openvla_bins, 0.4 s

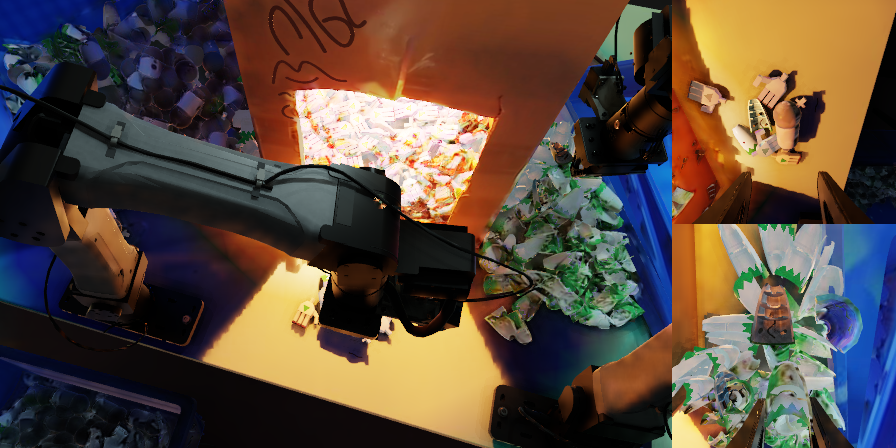R 357 -78 700, -2 32 95, 100 -3 3, 31. L 25 102 617, 1 41 91, -26 88 -39, 47. Camera 717, 0 -43 -90

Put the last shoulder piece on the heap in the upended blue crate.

128 128 128 128 128 128 70 129 130 132 128 130 134 132
